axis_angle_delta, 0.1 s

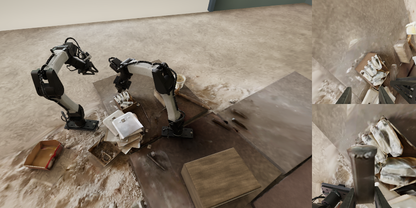R 208 82 157, 11 36 -93, -9 -92 -37, 25. L 279 264 238, 36 -54 -76, -2 -82 57, 35. Camera -529 -233 887, 65 6 -75, 10 -99 0

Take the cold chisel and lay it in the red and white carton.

right position: 1.6 4.8 2.9; rotation: 0.59 -0.47 0.66 13.8; gripper: 0.0
left position: -0.7 -3.0 0.2; rotation: -0.97 0.00 -0.24 10.3; gripper: 3.5
